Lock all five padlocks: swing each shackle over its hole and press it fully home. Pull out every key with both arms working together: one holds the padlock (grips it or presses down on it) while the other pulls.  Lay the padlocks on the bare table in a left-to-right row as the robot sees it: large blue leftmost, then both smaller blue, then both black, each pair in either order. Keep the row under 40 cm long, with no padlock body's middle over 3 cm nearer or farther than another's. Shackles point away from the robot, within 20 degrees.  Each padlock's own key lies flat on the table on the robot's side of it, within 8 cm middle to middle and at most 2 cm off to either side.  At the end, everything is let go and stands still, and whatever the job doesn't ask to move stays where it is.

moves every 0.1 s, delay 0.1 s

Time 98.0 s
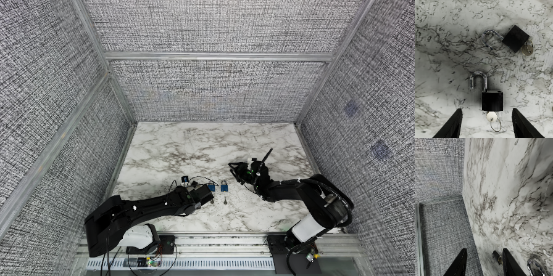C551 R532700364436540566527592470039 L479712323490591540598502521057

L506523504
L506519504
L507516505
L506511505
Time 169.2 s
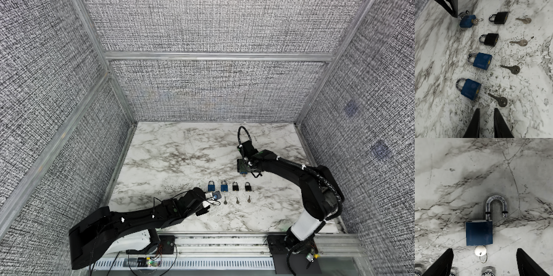C551 R555708367504591541600497498071 L505704326556565552538535415015

R496506503500498503500 L506480501501503485500
R496506503500498503500 L505479502500502483522
R496507503500498503500 L504479502499502479522
R496509502499498502500 L503479503498501477512
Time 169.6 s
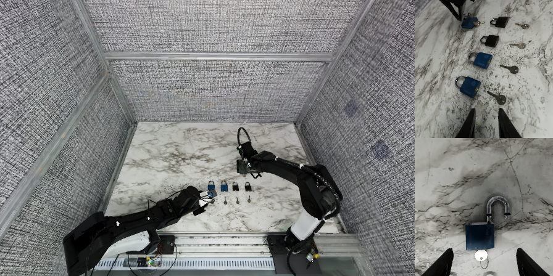C551 R554710368503591541600497498071 L503704326561562549542527413031

R496507502499498502500 L507478502497501473500
R496504502499498502500 L512475501496502469500
R496501502500498503500 L515474501497502470500
R497500501500498503500 L516472502499502472500
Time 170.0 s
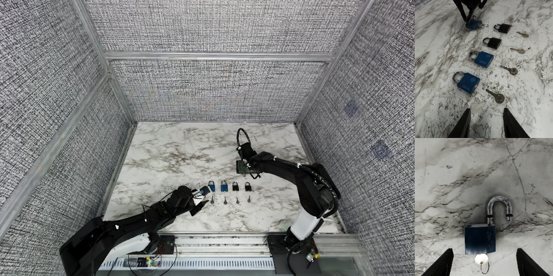C551 R554712368503591541600497498071 L501706326569556547550510414037

R497500501499498503500 L516470502502503478500
R497500500499498502500 L514469503505503483500
R497499501499498502500 L512471504507503487500
R497499501499498502500 L509475503507503490500
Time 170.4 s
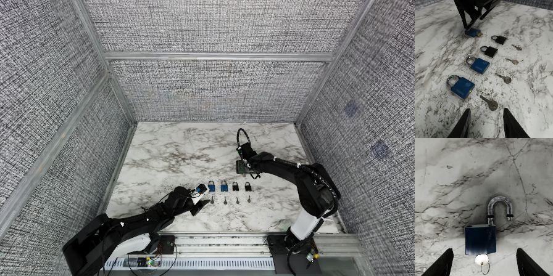C551 R554712368503591541600497498071 L502705326575548544551498414037

R497499501499498502500 L508478503507503492500
R497499501499498502500 L507480502507503493500
R497499501499498502500 L507480503507503493500
R498499501 L506480503507502493500
